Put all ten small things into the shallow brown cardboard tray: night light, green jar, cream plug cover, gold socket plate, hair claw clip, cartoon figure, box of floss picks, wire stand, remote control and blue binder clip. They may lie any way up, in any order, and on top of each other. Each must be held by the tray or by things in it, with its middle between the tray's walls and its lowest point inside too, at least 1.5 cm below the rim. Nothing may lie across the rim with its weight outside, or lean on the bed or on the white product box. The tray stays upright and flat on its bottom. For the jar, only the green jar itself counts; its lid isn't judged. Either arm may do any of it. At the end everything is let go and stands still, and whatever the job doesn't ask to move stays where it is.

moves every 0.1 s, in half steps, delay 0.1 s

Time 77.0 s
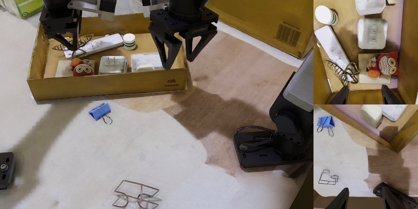C550 R510609364490598485577517561052 L454619397516599505497506400049

R528500432521462511500 L512464443507538512491
R513504429521462513500 L508472436505538514493
R500504432521466513500 L504476436505536514500
R482504437519474515500 L500480436505534514500
R466502440517478515500 L500478440505534512500
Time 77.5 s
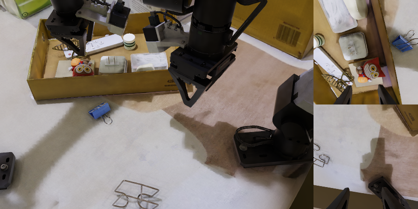C550 R514612349491599489557514581052 L460617388513599505477507403041

R454502437517480517500 L502478442503534512500
R461500457513488517500 L495478456503526510500
R452504461511490513500 L495482454503526510500
R445506458511486511500 L497484450503528510500
R433508446513480511500 L504484442505534510500
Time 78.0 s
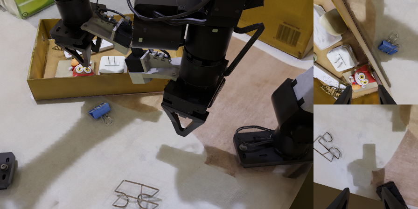C550 R508615335490599493540510591052 L465618378509600503458507409041

R441494458511486515500 L497482456503526508500
R430486459509486517500 L497488458503526508500
R427486453509482517500 L499492456505530508500
R423492443509476513500 L505498448505534508500
R429498443509474513500 L505504452503534508500
